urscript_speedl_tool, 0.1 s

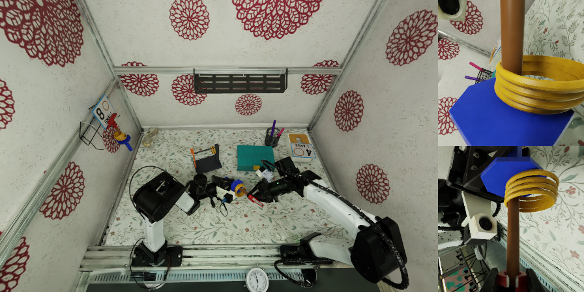R 140 715 320, -79 61 -4, 61 79 -4, 25. L 59 782 419, 89 20 42, 5 86 -50, 19. Camera 885, 0 77 64, 100 0 0

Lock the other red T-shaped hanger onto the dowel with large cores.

speedl(in_tool([0.000, 0.000, 0.000, 0.00, 0.00, 0.00]), a=5) # right
rq_move(229) # right
speedl(in_tool([0.002, 0.003, -0.003, 0.00, 0.00, 0.00]), a=5) # left
rq_move(255) # left
